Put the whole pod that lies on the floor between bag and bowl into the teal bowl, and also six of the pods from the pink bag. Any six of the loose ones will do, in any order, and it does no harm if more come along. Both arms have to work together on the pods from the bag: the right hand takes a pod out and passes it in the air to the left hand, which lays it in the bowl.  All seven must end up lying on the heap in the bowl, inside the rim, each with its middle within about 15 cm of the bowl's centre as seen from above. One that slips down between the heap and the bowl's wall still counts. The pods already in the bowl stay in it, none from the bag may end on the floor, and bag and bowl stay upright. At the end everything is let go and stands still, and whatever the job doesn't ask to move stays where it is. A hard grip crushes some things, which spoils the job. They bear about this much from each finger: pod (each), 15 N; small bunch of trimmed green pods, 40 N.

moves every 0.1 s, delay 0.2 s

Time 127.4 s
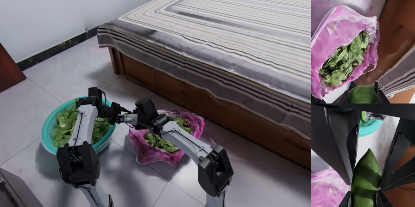C548 R469663377448560560506432573033 L465662376574560529526434570032

hold
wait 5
R500500500500499500513
R500499500500499500513
R500500500500500500508
hold
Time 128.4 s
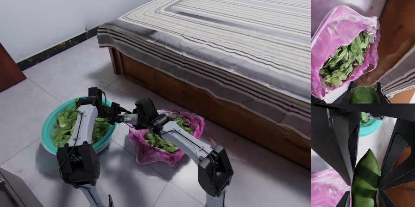C548 R469663377447560560506432573045 L465662376574560529526434570032

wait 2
R505495496
R509491492
R514488488
R518485485499501500500
R524487486497504499495 L486497499499495501500
R527493489494507498495 L472496498498490501500
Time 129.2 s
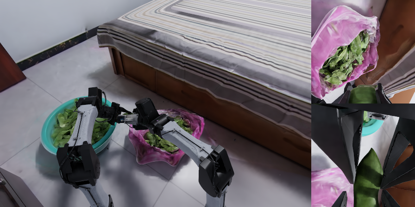C548 R470662375447561559506433574045 L465662376574560529526434570032

R530505492490511496500 L461494496497487501500
R534512497488514494500 L453494494496484502500
R537513501487517494500 L453497493494484502500
R536511504487518494500 L455498493494484502500
R534513506487518494500 L455499493493485503500
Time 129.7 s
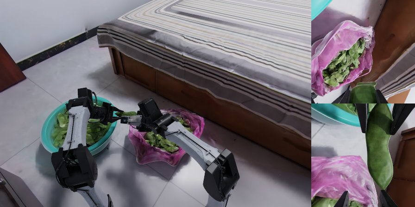C548 R477664372455569556509440580041 L452658376570560539515434573031

R532520506486518493500 L454499493493485503500
R533527505484518492500 L454499492493485503500
R533529504484518492500 L454503492492485503500
R533526503484518492500 L453506492491485502500
R533523503485518492500 L453507493491485502500
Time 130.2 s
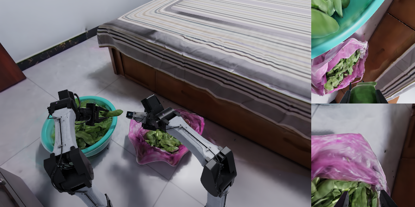C548 R486667374468578553520450585041 L437656374562562549503436577031

R533522503485518492500 L452509494490484501500
R534523502485518492500 L452513494488484501500
R534524501484518492500 L451514495488484500500
R534525500484518491500 L451513494488484500500
R527518498488513493500 L465514495490488499500
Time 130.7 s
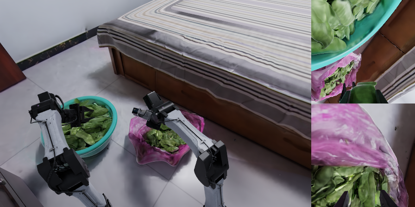C548 R495675377484589543534464587041 L418653372549565558488440579031

R526517496488512493500 L468514495490489499500
R525515496489511493500 L471514495490489499500
R524514499490511494500 L468513496491489499500
R521514498492509494500 L474514496492491499500
R520513496492508494500 L477514496492492499500
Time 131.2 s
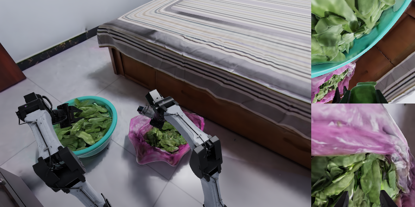C548 R501679378492594534543472586041 L407653372542568561478443579031

R518510496493508495500 L480514497492493499500
R517509498493507495500 L479514497492493499500
R517510498494507495500 L480514497492493499500
R517510498494507495500 L481515496492493499500
R516510496494506495500 L482515497493494499500
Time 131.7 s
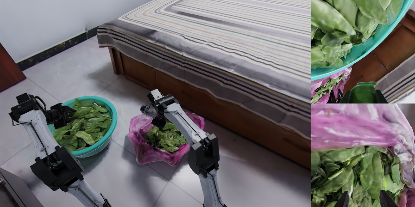C548 R505682378497596528548476584041 L400652371537569562472444578031

R515508497494506495500 L482514497493494499500
R515508498495506495500 L482514497493494499500
R514507497495505496500 L485515497493495499500
R513507496496504496500 L489515497493496499500
R512506496496503496500 L490516497493497499500
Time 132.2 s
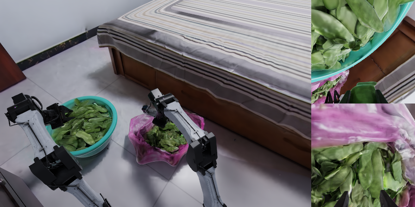C548 R506683379500597525551479583041 L397652371535569563468445578031

R510505497497503497500 L491515498494497499500
R510505497497503497500 L491515498494497499500
R510505497497503497500 L491515498494497499500
R509505498498502497500 L492514498495498499500
R506504498498501497500 L495509498496499499500
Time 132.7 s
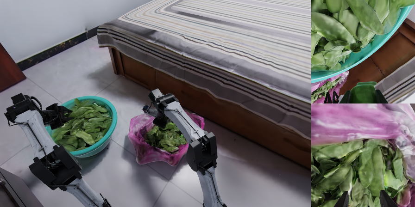C548 R507684378501597524552479583041 L396653371534571562467447578031

R503503498 L498503499
R502502498
L501498500
hold
hold
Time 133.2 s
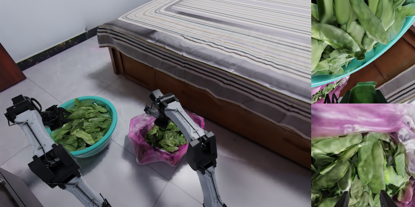C548 R510685378504598521553480582041 L394656370534573560465451580031

R500508503502499501500 L498507501
R501517505504499502500 L496515502
R501524507505499502500 L494522504501500501500
R500516511507498503500 L492525505
R496503516510498505500 L490521507503500502500
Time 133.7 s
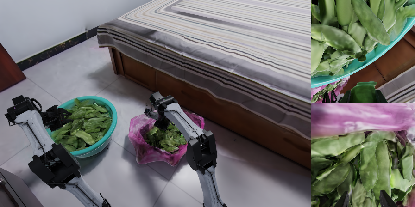C548 R511694376506598517553482583041 L394659370534573559464452580031

R496502515509498505500 L489516509503500503500
R496504512506498504500 L490515509503500502500
R496505510505498504500 L491516509
R496508511504498503500 L493518508
R496508511504498503500 L495515506
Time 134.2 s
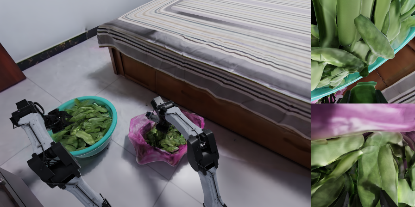C548 R511697379506597523553478582041 L392665372533573560465451580031

R496507510504498503500 L496513505
R496507510504498503500 L496512504
R496507510504498503500 L496513505
R496507510504499503500 L496515505
R496507510503499503500 L497514504
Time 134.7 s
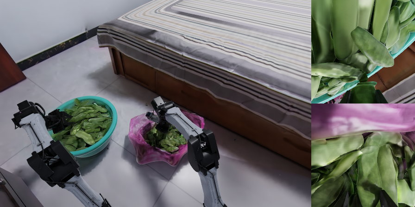C548 R511698379505597523553477582041 L390668374533573560465450579031

R496507510503499503500 L498512503
R496507510503499503500 L499509501
R496507510503499503500 L500508501500501499512
R496507510503499503500 L500508501500501499512
R496507510503499503500 L500507501500501499507
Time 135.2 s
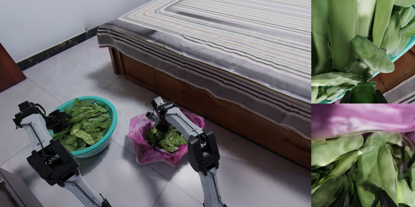C548 R511698379505597524553477582041 L389670375533573560465450579033

R496507510503499503500 L500506500
R496507510503499503500 L500504500
R496507510503499503500
R496507510503498503500
R496507510503499503500
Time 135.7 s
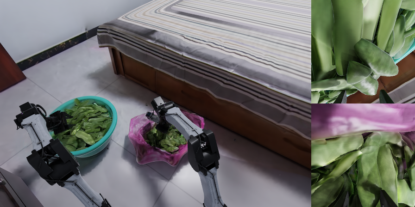C548 R511698379505597524553477582041 L389672375533573560465451580042

R495507510503499503500
R495507510503499503500
R495507509503498503500
R495507506502498502500
R495506504
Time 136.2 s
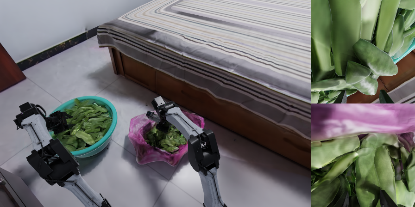C548 R512698380505597526553476581041 L389672375533573560466450579042

R496506503
R496506503
R496506502
R498505501
R501505497502500497500
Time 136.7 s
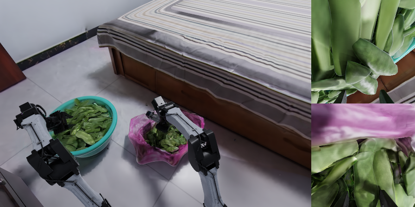C548 R511698382503596527553475581040 L389672375534572560466450579042

R502505495505501494500
R503506494508502492500
R506506495510503489500
R507507495507503491500
R507508495503503493500
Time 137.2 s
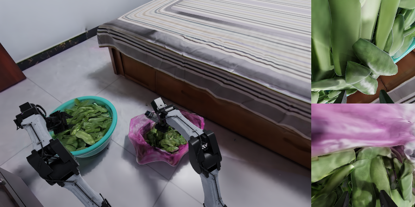C548 R509698383504593537552466579040 L389672375534572560466450579042

R507508494499503495500
R508508492497503496500
R509508492497503495500
R509508492497503495500
R509508491496503495500
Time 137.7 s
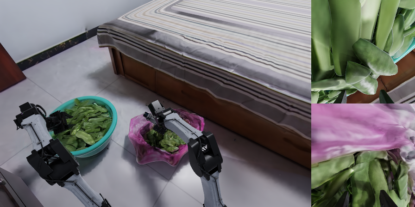C548 R508698384505590542551461577040 L389672375534572560466450579042

R509508491496502495500
R506503492497502496500
R504499493498501498500
R502494494
R500490494498499500500
R503487492492499499500
R504483489486498498500
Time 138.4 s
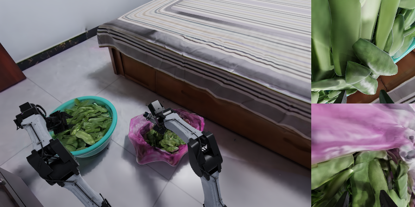C548 R508698384506590543552461576040 L389672375534572560466450579042

R505484489482498499500
R506485489481497500500
R506491488485497500500
R503496488490497500500
R500496489494497501500
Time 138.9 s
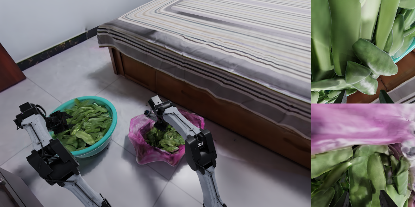C548 R510696383509595528551471581040 L389672375534572560466450579042

R497495494498498502500
R496497497499498503500
R496497497499498503500
R496497497499498503500
R496497497499498503500
R496497497499498503500
R496497497499498503500
R496497497499498503500
R496497497499498503500
R496497497499498503500
R496497497499498503500
R496497497499498503487
R496497497499498503487
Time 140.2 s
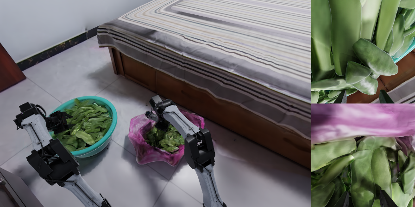C548 R512698382511597523550475583040 L389672375534572560466450579042

R496497495498498503493
R497497494498498503500
R497497494498498503500
R497497494498498503500
R497497494497499503500
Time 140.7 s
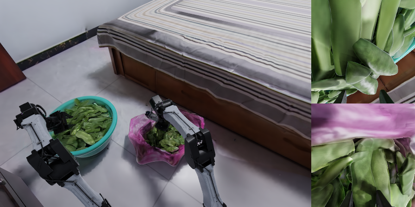C548 R512698382511596524550474583030 L389672375534572560466450579042

R497497494497499503500
R497497494497499502500
R497497494497499502500
R497497494497499502500
R496496495498499503500
R496496495498499503500
R496496496498499503500
R496492494498499503500 L499494498
R496488493498499503500 L498489496
R495483493498499503500 L497483495
R495477491498499502500 L496478495
R495468491 L497477495
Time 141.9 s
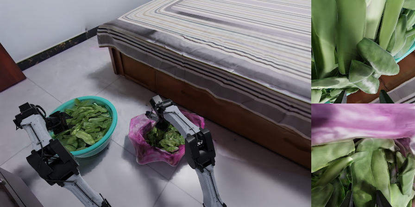C548 R512698382510597523550475583030 L388671374534573559464452580042

R496460493 L498478494
R497467497 L500485496
R497477498 L501490498
R497486498 L502494500
R497488500 L501494501
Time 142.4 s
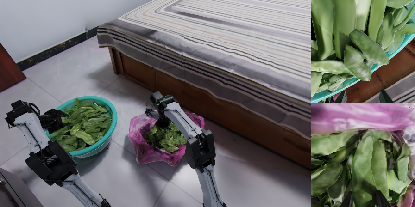C548 R512690379508598520550479584030 L387665373533573560464451579042

R496488502504500501500 L500494502
R495487503505500501500 L500493502502501502500
R495488504505500501500 L500494502502501502500
R497488504504500501500 L501496502
R499489504504501501500 L501497501
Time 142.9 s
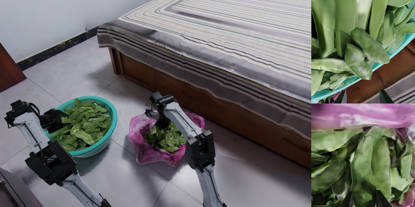C548 R511690378509598518549480585030 L387664372533573560465451580042

R501493503 L501498501
R502496501 L501498500
R502496501
R502497501
R502497500
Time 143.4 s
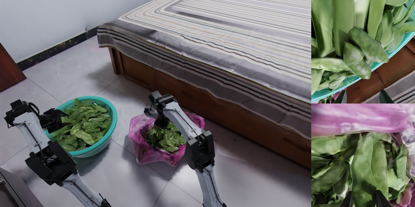C548 R510688379508598521550478584030 L387664372533573560465451580042

R501497500
R501498500
hold
R501502500
R501503499
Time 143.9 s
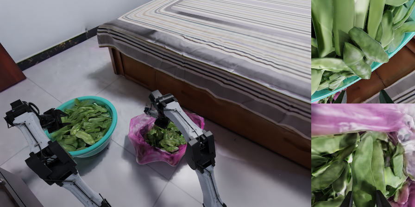C548 R510686379508597522550477584030 L387664372533573560465451580042

R500503499
R500502499
hold
hold
hold
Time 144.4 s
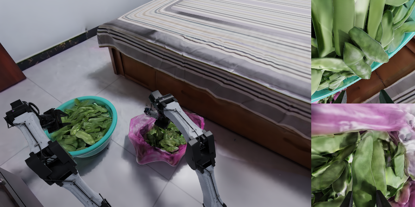C548 R511687379508597522550477584030 L387664372533573560465451580042

R493494499505495501500 L514496501501505500495
R486488498511490501500 L527493502503509500495
R480482498517486501500 L538491501504513500500
R474476501521483501500 L546489501504515500500
R472474505523482502500 L547488501504516500500
R473476509523482501500 L545490500503515499500
R475479509523482501500 L544492499502515499500
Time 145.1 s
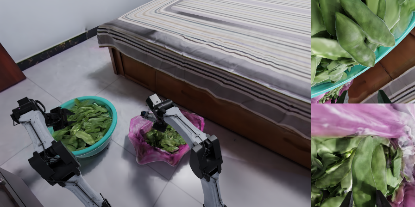C548 R505682375503593537538464585030 L399661374541571558477446581038

R474479509523482501500 L544493498501515499500
R474477508524482501500 L544493497501515499500
R472474509525483501500 L545492497501515499500
R472472509525483502500 L545492496501515499500
R471472509525483502500 L545492496501515498500
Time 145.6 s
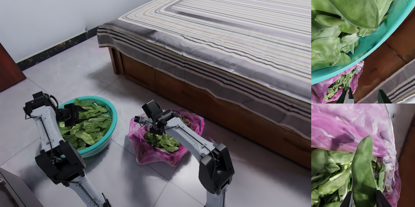C548 R498677374493582558519445581030 L415657375552569551494444582038

R472472508525483502500 L544493496501515498500
R471471508525482502500 L543494497502514499500
R471469507525482502500 L543495497503514499500
R470467506526482503500 L544495497504514499500
R470468505524483503500 L541498498504514498500
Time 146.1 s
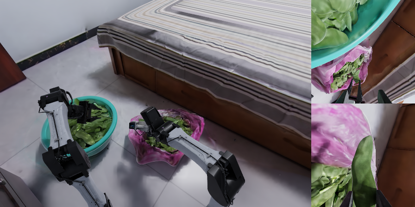C548 R490671374479566573503426567030 L433655375561568541510442581038

R471469504522484503500 L535500499504512498500
R473471504520486504500 L528502500504510498500
R480477503515490504500 L517502499503506499500
R482479501513491503500 L514500500504505499500
R483480501511491503500 L513499500504505499500
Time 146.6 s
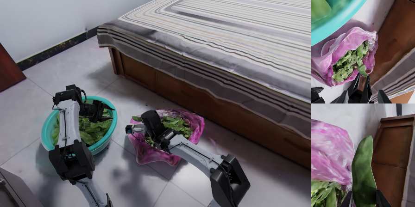C548 R484666374468551580494415552030 L446655374568565533521439577038

R484482500510491503500 L514500500504505499500
R485484499509492503500 L514500500503505499500
R486485499509493503500 L513500500503504499500
R486485499509493503500 L511500501503504499500
R486485499509493503500 L511500500503504500500
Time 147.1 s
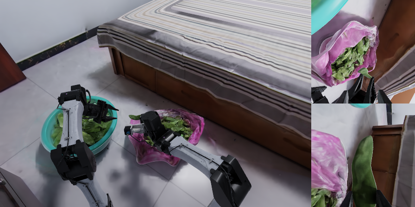C548 R481662375462543582491410543030 L451655374570564531525437573038

R487485499508494503500 L510500500503503500500
R489487499506495503500 L507500500
R490488498505496503500 L505500500
R491490499504496503500 L503499500
R492491499504496503500 L502500500
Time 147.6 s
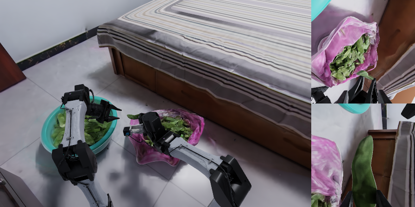C548 R479661375459539582490408539030 L454655374571563530527435571038

R492491499504497503500 L502500499
R493491499504497502500 L502500499
R494492499503498502500 L502500499
R496494499502498502500 L502499500
R498497500
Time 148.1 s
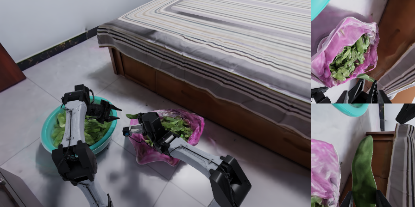C548 R478659374457536582490407536030 L454655374571563531527435571038

hold
hold
hold
R501502500
hold
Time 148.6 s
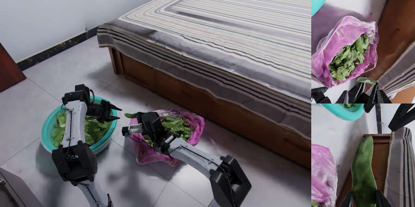C548 R477658374455535582491407534030 L454655374572563531527434570038

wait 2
L510503499
L518505498499498500500
L519505498
L516504502500497501500
L509505506501497502500
L507508507500497503500
L504509507500497503500
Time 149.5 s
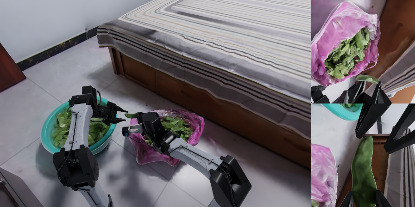C548 R477658374455535582491407534030 L462656372573562530526435571038

L503508507500497503500
L501508507501497504500
L501508508501497504500
L502509508501498504500
L501508507501498503500
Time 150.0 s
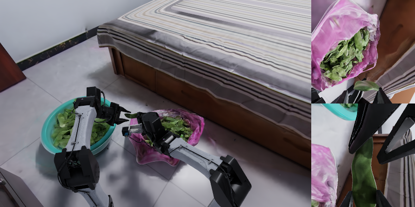C548 R477658374455535582491407534030 L465659373573562530525435572038

L498507506501498503500
L496505505500498504500
L496503504501498504500
L496503504501499504500
L496502504501499503500
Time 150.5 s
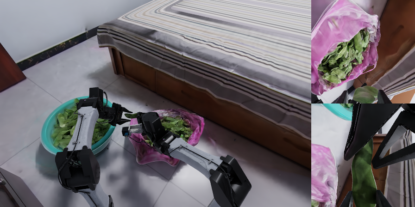C548 R477658374455535582491407535030 L467660374572562531525435572038

L496502503501499503500
L497501503
L498501502
hold
hold
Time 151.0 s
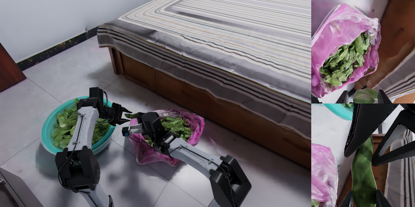C548 R477658374455535582491407535030 L466661374570564532526435572038

L500499501500500500483
L500499500500500500483
L500499500500500500491
hold
hold
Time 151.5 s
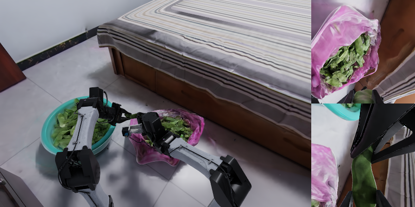C548 R477659374455535582491407535030 L466661375570564532526435572023

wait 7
R500500500500500499512
R500500500500500499512
R500500500500500499508
hold
hold
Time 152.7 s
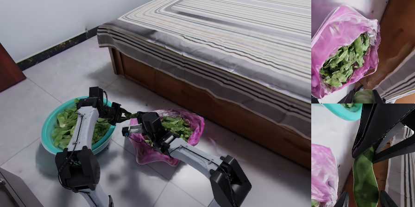C548 R477659374455535582491407535041 L466660375570564532526435571023

hold
R503496495
R506494490
R509492485
R511493481
R513498482497502499500 L487499498498496499500
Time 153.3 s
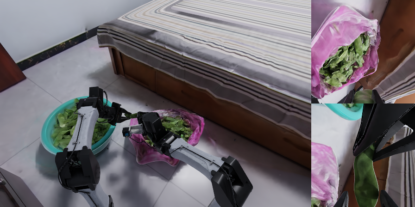C548 R478658373455536582491407535041 L466660375570564532526435571023

R515503484494503498500 L474497497497492499500
R519509485490505498500 L463495496497490499500
R523514485487507498500 L457493495497488500500
R526518485484508497500 L458490494497488500500
R528521485482509497500 L460491494497489500500
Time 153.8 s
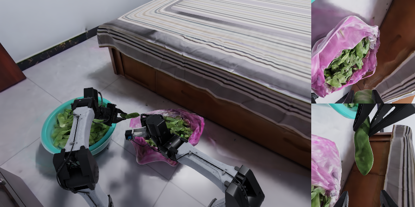C548 R483655366457539581491409540041 L456660374567565537519438576023

R529521487481510497500 L460492494497489500500
R528518488481510497500 L459495494496489501500
R529513490482511498500 L458498495495489501500
R529510490482511498500 L458502496494489501500
R529511489482510499500 L457506497492489501500
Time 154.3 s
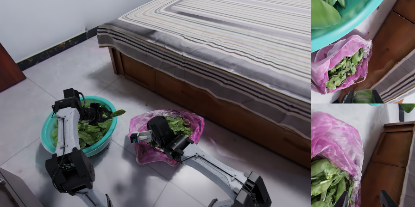C548 R492662360466558574492420559041 L440655373560565546506439579023

R528512488481510499500 L456509497491488500500
R527513487481509499500 L456509497491488500500
R525513486481509499500 L456508496491488500500
R525513485480509499500 L457508496492488500500
R525515485480509498500 L457509496492487499500
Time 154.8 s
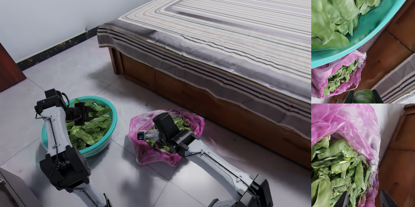C548 R503665356477573565498433574041 L422654373551569552493443582023

R525516485479508498500 L457510495492486499500
R525519485479508497500 L456510495493486498500
R517518488483506498500 L469510496494490498500
R515518488484505498500 L472510497495491498500
R513516488485505498500 L474510497496491498500
